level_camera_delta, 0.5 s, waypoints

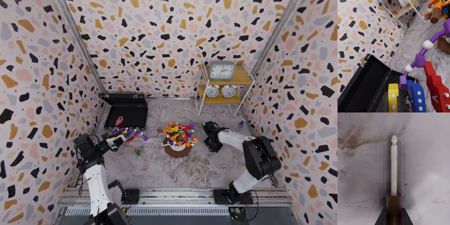R 307 862 414, 20 97 17, 68 -1 -73, 15. L -229 641 384, 60 17 78, 47 71 -52, 11. Camera 879, 2 77 64, 100 -2 0

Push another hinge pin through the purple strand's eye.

R501464497498500500485 L500500500500500500489
